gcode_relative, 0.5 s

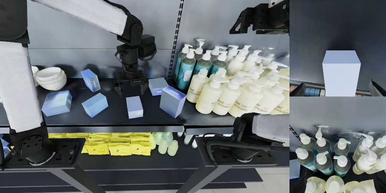R 278 -356 310, 83 0 -56, 1 -100 0, 92. L 221 46 81, -1 1 -100, 20 -98 -1, 85. Camera -165 3 404, 75 -2 -66, -2 -100 1

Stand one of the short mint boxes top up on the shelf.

T2 G91 G1 X-1.5 Y1.3 Z-13.5 A0.6 B0.5 C0.1 S85.3
